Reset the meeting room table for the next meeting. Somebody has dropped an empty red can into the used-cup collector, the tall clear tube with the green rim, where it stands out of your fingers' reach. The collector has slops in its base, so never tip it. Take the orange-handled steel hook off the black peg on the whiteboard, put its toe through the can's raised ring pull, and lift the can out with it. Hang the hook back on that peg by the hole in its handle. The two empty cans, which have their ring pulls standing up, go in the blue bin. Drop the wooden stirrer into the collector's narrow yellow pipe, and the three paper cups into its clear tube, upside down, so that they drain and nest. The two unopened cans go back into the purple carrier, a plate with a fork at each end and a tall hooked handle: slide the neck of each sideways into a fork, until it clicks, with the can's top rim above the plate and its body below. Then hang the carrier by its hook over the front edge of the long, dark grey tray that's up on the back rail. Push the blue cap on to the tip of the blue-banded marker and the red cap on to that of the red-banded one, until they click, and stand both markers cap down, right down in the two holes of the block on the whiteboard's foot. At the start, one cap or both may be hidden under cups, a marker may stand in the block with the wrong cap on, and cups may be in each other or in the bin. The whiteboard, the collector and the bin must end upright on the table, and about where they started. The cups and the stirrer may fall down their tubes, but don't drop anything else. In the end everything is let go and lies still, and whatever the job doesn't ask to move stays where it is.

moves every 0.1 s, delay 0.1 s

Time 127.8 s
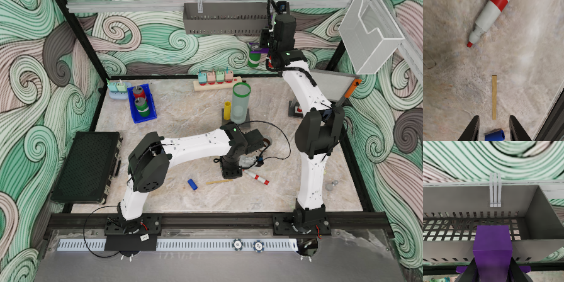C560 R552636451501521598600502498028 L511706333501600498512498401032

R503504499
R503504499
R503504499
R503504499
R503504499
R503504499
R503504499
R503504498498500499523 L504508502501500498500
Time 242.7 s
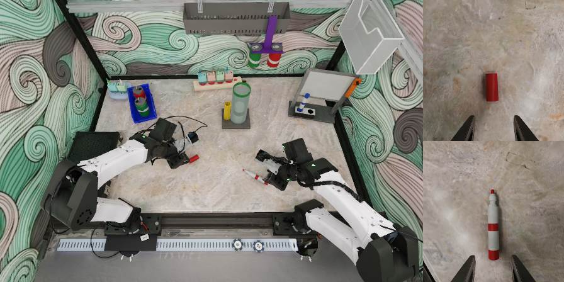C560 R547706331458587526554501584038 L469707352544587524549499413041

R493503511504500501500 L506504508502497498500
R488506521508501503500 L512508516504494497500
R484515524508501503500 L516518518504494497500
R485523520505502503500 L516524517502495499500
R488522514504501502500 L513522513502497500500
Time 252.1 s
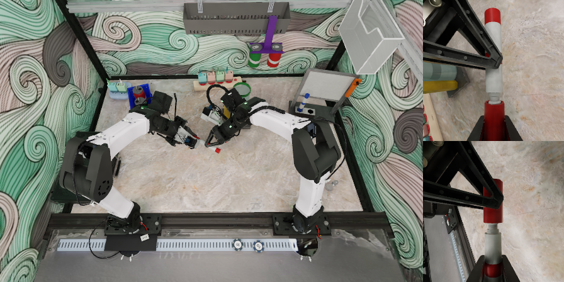C560 R491692357429566477542566562017 L478692365566575509452551429019

R487500507503502500490 L503500498
R488500507504501500490 L503500499
R491500506503501501490
R494499505503501501490 L501499502
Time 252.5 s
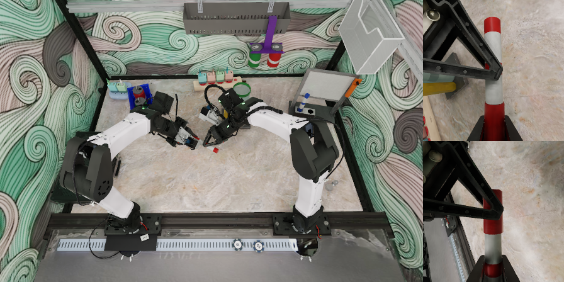C560 R489692358429567478544566561017 L479693364565575509451550429019

R494499506503501501490 L501499502
R494499505503500501490 L501499501
R494499505504500501490
R494499505504500501490 L501499501
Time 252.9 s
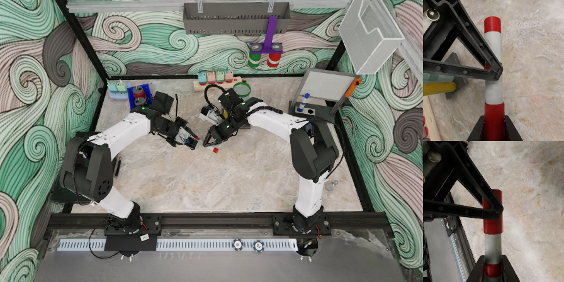C560 R489692358429567478544566561017 L479693364565575509451550429019

R494499505503500502490
R495499505503500502490 L502498500
R496498504 L502498499
R497498503 L503498499
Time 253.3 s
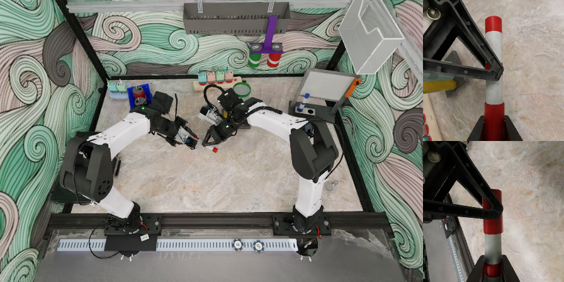C560 R489692358429568480545565561017 L478693365565576510451551429019

R497498502 L503498498
R500498501 L503498498
R504498500 L503498498
R504499500502500501525 L503498498
R503499500501500501525 L503498498
R504499500501500501520 L502499498
R507501497 L496502500
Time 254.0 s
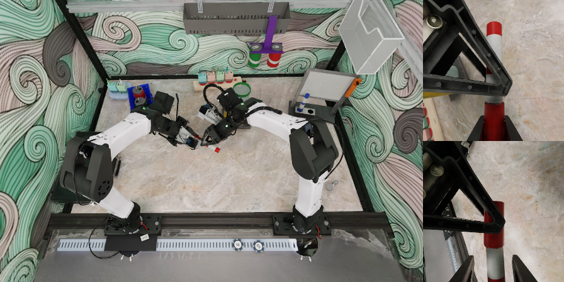C560 R487692360428567482543564564041 L481691365568573508451553431019

R508501496 L493504501499498503490
R509502495 L493504500499498503490
R509502495 L494504500499498503490
R508501495 L495504500499498503490
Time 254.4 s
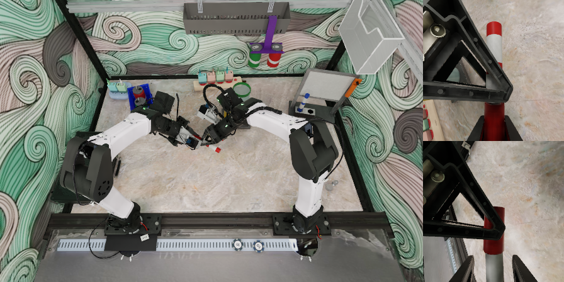C560 R488692359428567481543564563041 L481691364568573508451553431019

R515491497 L495504500499498503490
R522481501498501500500 L495503500
R528472509500507502500 L496502500
R529466515501513504500 L497501501
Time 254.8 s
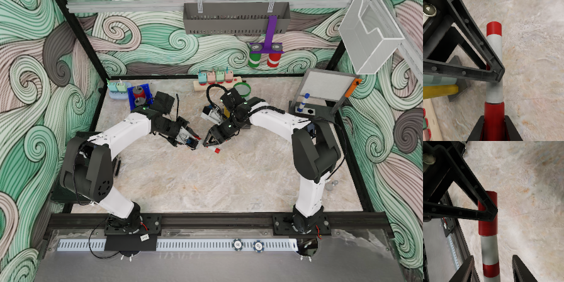C560 R494691360429568481547565560041 L480692364566575508451551430019

R519472512502511504500
R516482506499514503500
R515493504497518503500
R518498502496523503500
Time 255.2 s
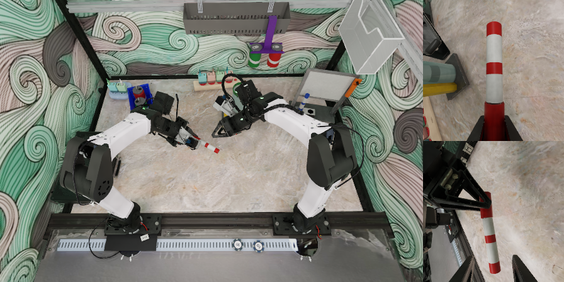C560 R501684361425566491552566554041 L479693364565575509451551429019

R519495507498526504500
R518491513500527504500
R517491515501528504500
R517493516500529504500
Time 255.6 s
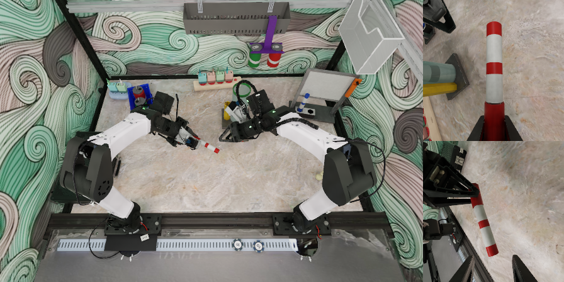C560 R508684358424564506562569537041 L479693364565575509451551429019

R518494515500529504500
R519494516500530504500 L507500503497494495490
R519493515500530504500 L514501506494488491490
R519493515500530504500 L521506505490484488490
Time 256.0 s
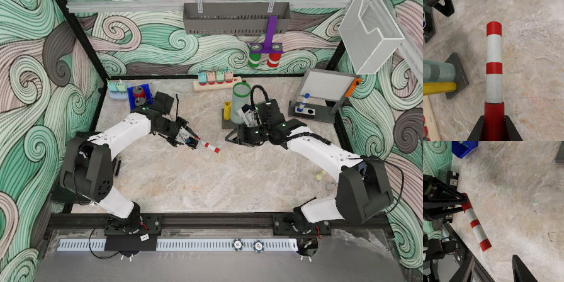C560 R514685357427564523568571518041 L479694365566575510456549425019

R520493515501530504500 L526506505488483486490
R521493515501530503500 L530506503487483485490
R522494514501531503500 L531507503487482484490
R521493514501530504500 L531508503485482484490
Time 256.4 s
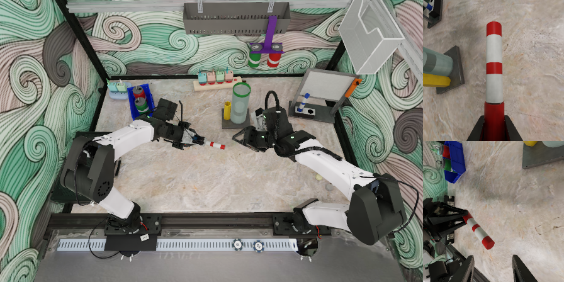C560 R520685357433564539569572501041 L484697365570570513473543414019

R521494512500530504500 L531508503485482484490
R519493510501527504500 L531504505485481484490
R515491507502523504500 L531501504486481484490
R510492508503516503500 L530498505486480484490
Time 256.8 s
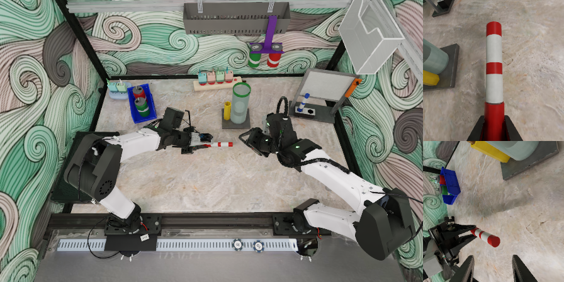C560 R526685356444563553565573482041 L492702363576563515497526404019

R506493509503511503500 L529496506486480485490
R503495510503508502500 L529492507486479486490
R502495509503506501500 L529489508487479486490
R501494509504505501500 L528487507488479486490
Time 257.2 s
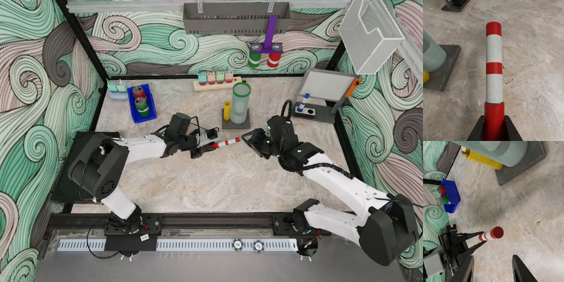C560 R527685356447563556563574477041 L499702362580557520518509402019

R500493508504504501500 L525488508489481488490
R499494507504503501500 L521489508491483489490
R500496505502502501500 L517490508494487491490
R500498503 L515491507497490493490
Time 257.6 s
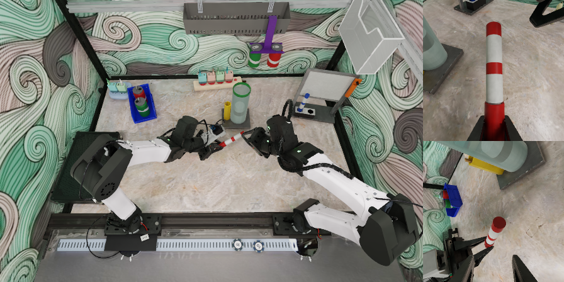C560 R527683358448561560562575477041 L505700361581553525533494406019

L514492505499493494490
L514493504500494495490
L515493504500495495490
L515493503501496495490
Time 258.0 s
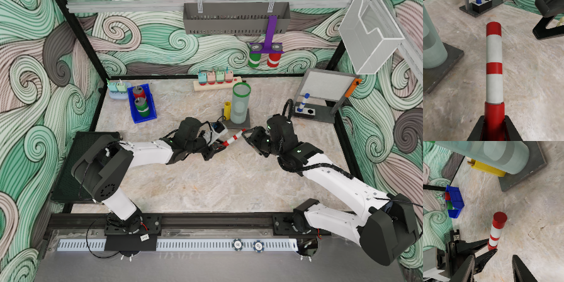C560 R527683358448560561562576477041 L507699361581552527539488409019

L512492505502497495490
L510491507504498496490
L508492508505498496490
L508492507505499497490
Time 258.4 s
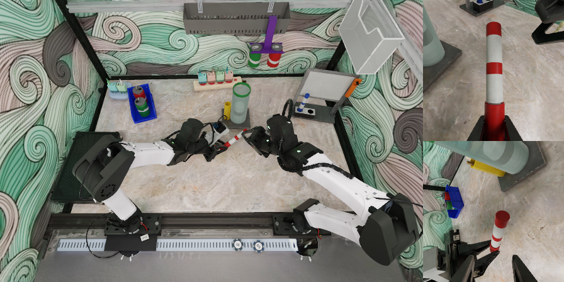C560 R527683358448561561562575477041 L508699360581552528541485410019

L508492507506499497490
L508493506505500497490
L508493506505500497490
L506493505504500498490
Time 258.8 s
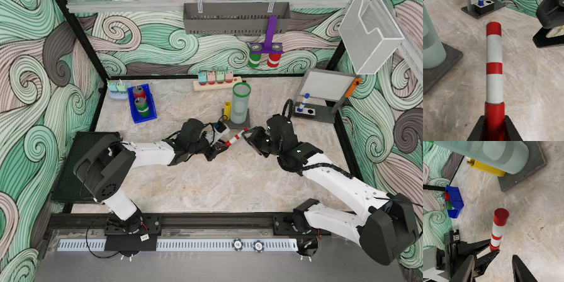C560 R527683358448561561562575477041 L509699361581551529541486410019

L504493504503500498490
L503494503
L502496502
L501498501
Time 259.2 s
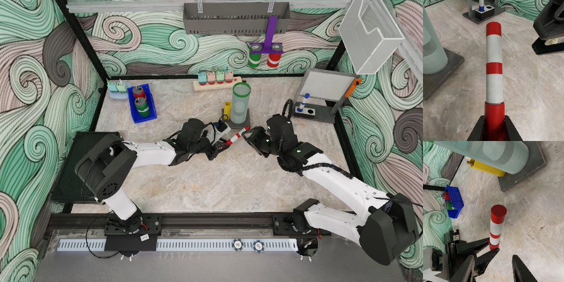C560 R527683358448561561562575477041 L510697362582548531541488410019

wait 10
L499502499
L499502499
hold
R496499508502500503500
R492499516503501507500
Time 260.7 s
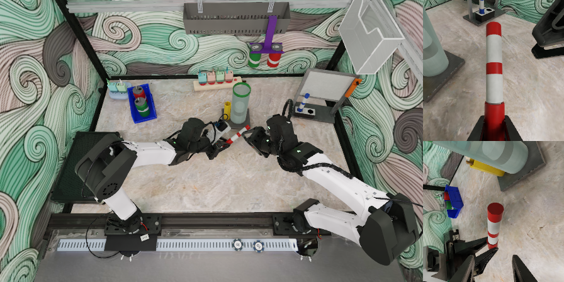C560 R527683358448561560562575477041 L511697362582548531541488410019

R488504520503501507500
R487506520503501507500
R488507516502501505500
R490507512501500504500
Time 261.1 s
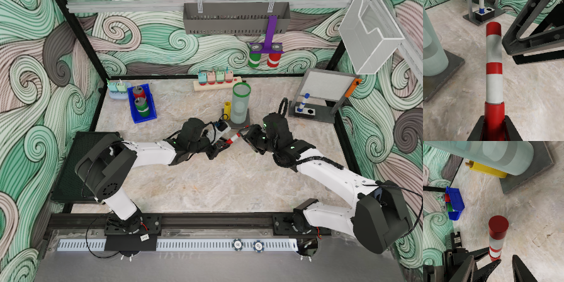C560 R524687364447560560560577476041 L510697362582548531541488410019

R492505509501500503500
R493504507501500503500
R494503506
R494503506501501502500
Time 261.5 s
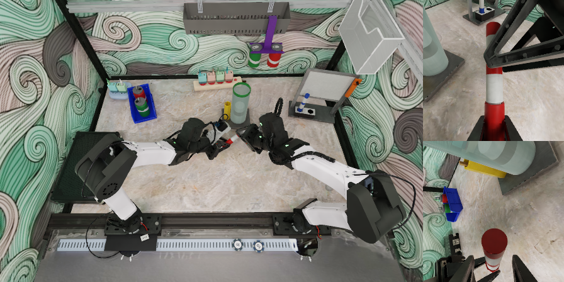C560 R522690366447560559559577476041 L510697362582548531541488410019

R494505505
R494505505500501502500
R495502503
R496499502
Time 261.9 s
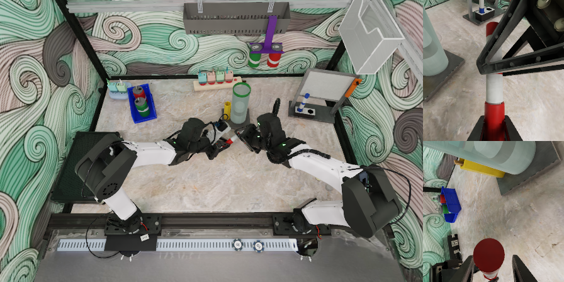C560 R521692367447561559559576475041 L510697362582548531541488410019

R496497502
R497497501
R497498501
R497499500
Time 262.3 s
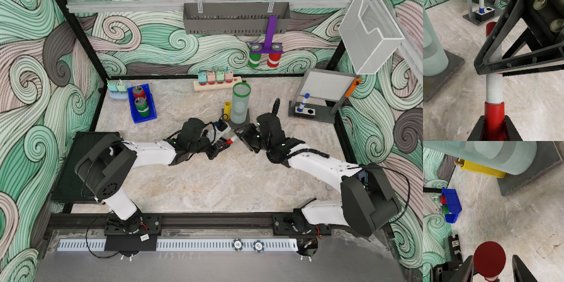C560 R521692367446560559558577475041 L510697362582548531541488410019

R498500500
R500502499
R501503499
R501503499
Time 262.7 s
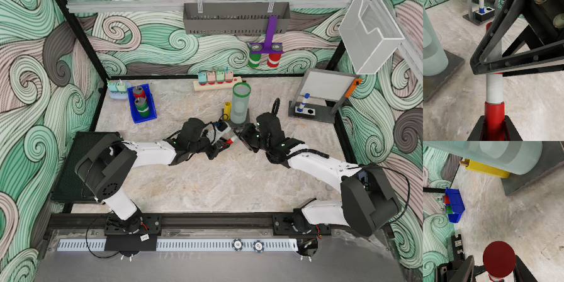C560 R520691367445559560557578476041 L510697362582548531541488410019

hold
hold
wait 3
R501500500500500499460
R501500500500500499460
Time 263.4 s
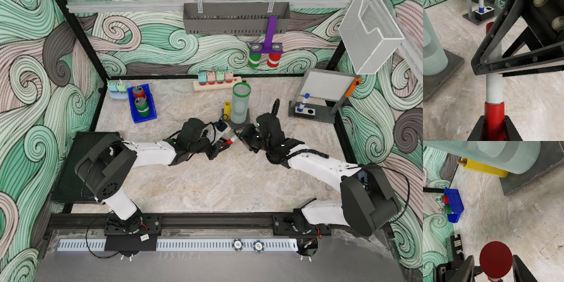C560 R520692367445559560557578475029 L510697362582548530541488410019

R501500500500500499482
R501500500500500499483
R500500500500500499483
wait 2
L500499500500500500524
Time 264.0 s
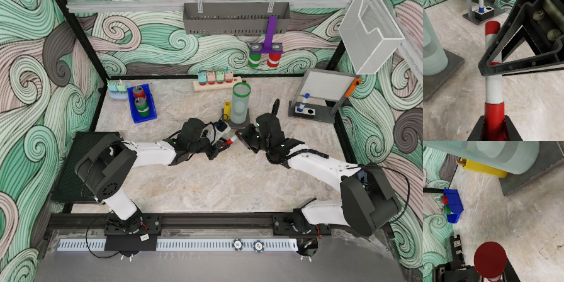C560 R520692367446559560558578475017 L510697362582549530541488410019

L500499500500500500524
L500499500500500500520
R500498501
R499497501
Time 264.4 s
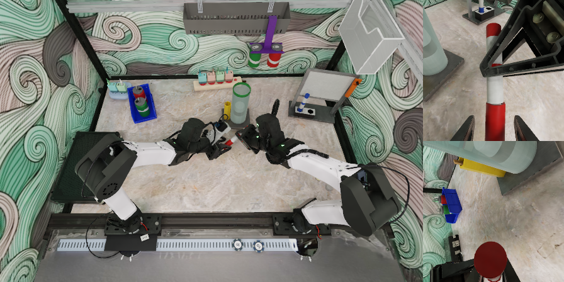C560 R521692367446560559558577474017 L510697362582549530541488410042

R499497502
R499497502 L489498494499501502500
R499497502 L478497487497502503500
R499496502 L470485485499501502500
R499496501 L466471490503499499500
